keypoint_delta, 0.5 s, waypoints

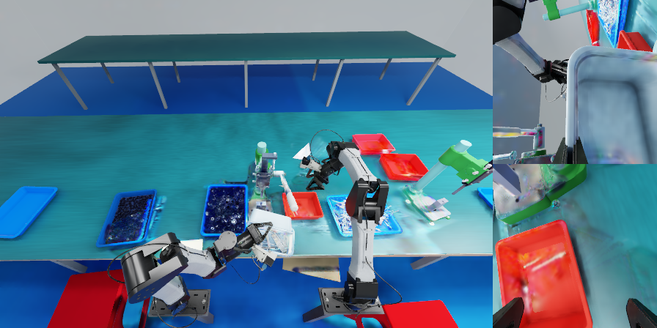R 291 750 568, -59 81 -1, 24 19 95, 92. L 78 689 320, 84 -1 54, -11 98 19, 6. Camera 876, -1 74 68, 100 1 0

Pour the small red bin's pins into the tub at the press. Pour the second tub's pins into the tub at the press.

R500500500499499496501501504 L378460523457490548438505567
